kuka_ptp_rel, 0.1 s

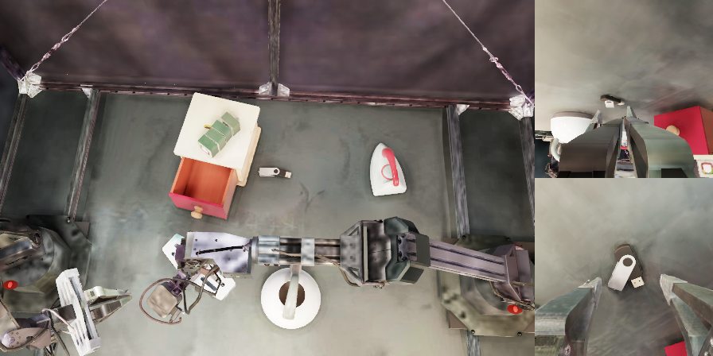R joints 0 55 -49 4 81 -54, -13 121 31, -7 6 -100, 59 81 1, 59. L joints -65 -18 66 55 62 51, -69 260 80, 35 -62 -71, 87 49 0, 0. Camera -161 -22 1037, 34 2 -94, 5 -100 0

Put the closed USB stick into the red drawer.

R: PTP_REL {A1 0.01, A2 0.29, A3 -0.52, A4 -0.08, A5 0.26, A6 -0.35}
R: GRIP(60.4)
